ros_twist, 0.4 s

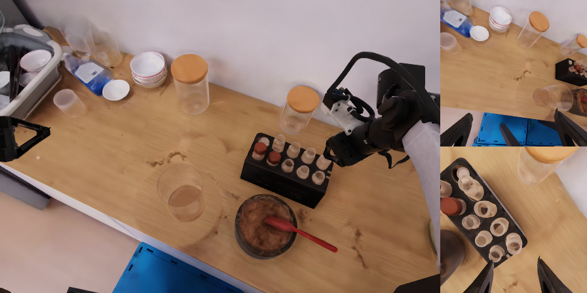R 431 -195 168, 27 19 -94, 63 -77 2, 49. L 279 385 310, 65 -27 -71, -5 -95 31, 92. Camera 102 9 703, 47 9 -88, 19 -98 0

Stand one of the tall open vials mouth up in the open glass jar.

right_twist: {linear: {x: 0.012, y: 0.002, z: -0.044}, angular: {x: 0.00, y: 0.01, z: 0.01}}
right_gripper: {position: 0.048}
left_twist: {linear: {x: 0.000, y: 0.000, z: 0.000}, angular: {x: 0.00, y: 0.00, z: 0.00}}
left_gripper: {position: 0.092}
